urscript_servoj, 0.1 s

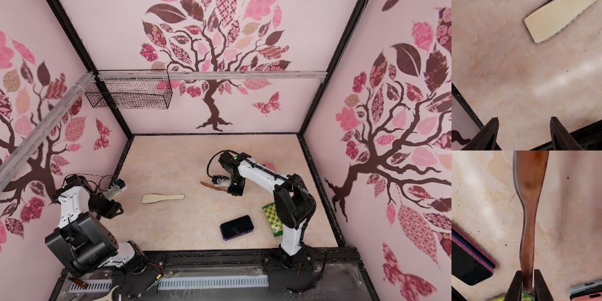R joints 36 106 82 -67 0 -38, 274 -106 88, -1 -1 -100, 96 -28 0, 11. L joints 42 79 57 -64 12 69, 200 433 104, 18 -11 -98, -47 -88 2, 53. Camera -127 -41 893, 64 -2 -77, -3 -100 0
servoj([0.6305, 1.8516, 1.4369, -1.1623, 0.0014, -0.6616]) # right
rq_move(226) # right
servoj([0.7272, 1.3754, 0.9901, -1.1206, 0.2071, 1.1986]) # left
rq_move(109) # left

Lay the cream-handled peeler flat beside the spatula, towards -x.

rq_move(255) # right
servoj([0.8757, 1.3215, 0.9211, -1.1509, 0.1532, 1.1040]) # left
rq_move(113) # left
